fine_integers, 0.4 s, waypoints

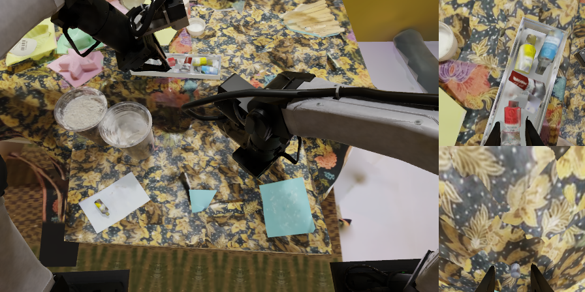R 255 -57 14, -3 -1 -100, 69 -73 -1, 33. L 431 132 148, 13 -53 -84, -96 -26 2, 22. Camera 71 40 562, 39 -3 -92, -3 -100 2
25520,-5734,1374,29174,11579,-457,3329,43052,13215,14796,21604,-16377,6212,2245

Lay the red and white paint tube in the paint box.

25520,-5734,1374,29174,11579,-457,3332,42669,13341,17269,21619,-16569,6855,2336
